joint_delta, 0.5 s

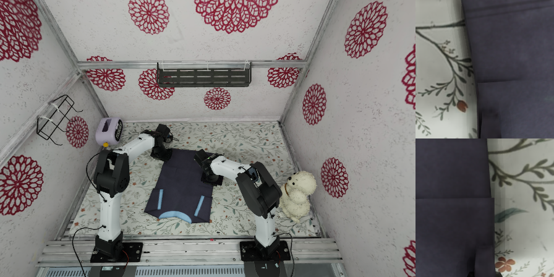R joints 37 110 72 -46 8 53, 306 -100 25, 19 -6 -98, -27 -96 1, 12. L joints -18 127 100 -54 0 -2, 441 162 36, 18 -5 -98, -28 -96 0, 11. Camera -130 -67 875, 65 -1 -76, -1 -100 0

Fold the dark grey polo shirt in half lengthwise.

R525483494472508597488 L489562593478508556489
